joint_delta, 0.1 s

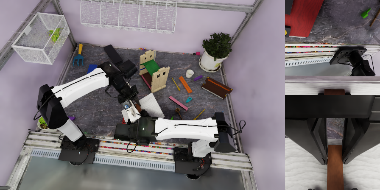R joints 90 89 75 -66 50 44, 129 -6 207, 77 11 -63, 45 -79 41, 36. L joints -43 91 81 -67 35 -70, 176 13 199, -26 -55 -79, 45 -80 40, 18. Camera -160 -30 888, 50 3 -87, 10 -100 2

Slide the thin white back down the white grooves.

R492490486509490496501 L500500500500500500482
